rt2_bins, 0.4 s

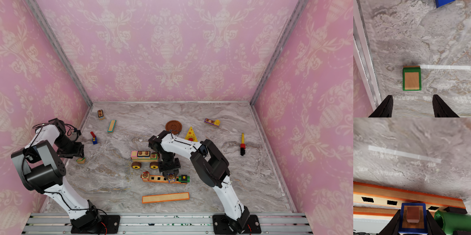R 197 -20 36, -35 -8 -93, 22 -97 0, 31. L 298 478 64, -1 0 -100, 4 -100 0, 55. Camera -114 -57 872, 64 1 -77, 0 -100 -1

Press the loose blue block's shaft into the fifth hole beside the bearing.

0 129 127 132 128 128 102 198 128 128 99 128 128 128 104
